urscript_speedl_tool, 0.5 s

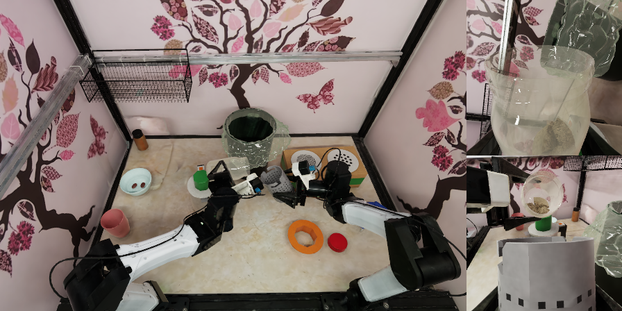R 139 685 454, -97 10 20, 20 2 98, 76. L -31 635 470, 2 10 99, 29 95 -10, 74. Camera 905, -1 76 65, 100 1 0

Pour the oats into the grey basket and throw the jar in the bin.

speedl(in_tool([0.000, 0.000, 0.000, 0.00, 0.00, 0.00]), a=5) # right
rq_move(158) # right
speedl(in_tool([0.039, 0.012, 0.006, -0.01, 0.00, 0.09]), a=5) # left
rq_move(163) # left
